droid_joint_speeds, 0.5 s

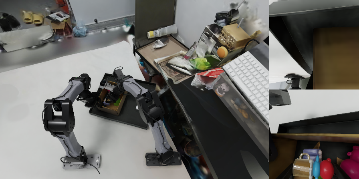R joints 29 127 97 -42 -36 -35, 378 95 61, -6 64 -77, 93 -25 -29, 64. L joints -3 109 78 -67 29 -68, 309 139 75, -15 -46 -87, 93 -37 3, 3. Camera -85 -50 945, 51 -3 -86, -3 -100 2

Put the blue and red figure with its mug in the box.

[0.00, 0.00, 0.01, 0.00, 0.00, 0.00, 0.75, 0.00, 0.00, 0.00, 0.00, 0.00, 0.00, 1.00]
